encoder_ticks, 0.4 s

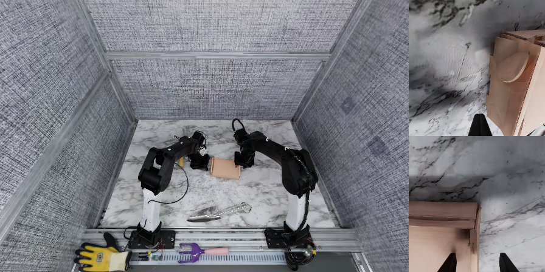R joints 25 115 88 -60 -5 33, 344 -128 47, 0 8 -100, -14 -99 -8, 42. L joints -25 120 84 -48 27 -19, 338 60 28, -10 -45 -89, -11 -88 46, 0. Camera -124 72 881, 64 0 -77, 0 -100 0
2331,3361,3047,1367,1993,2418,42,1763,3409,3007,1500,2355,1833,0

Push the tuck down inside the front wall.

2331,3361,3047,1367,1993,2418,42,1762,3397,3005,1504,2368,1829,0
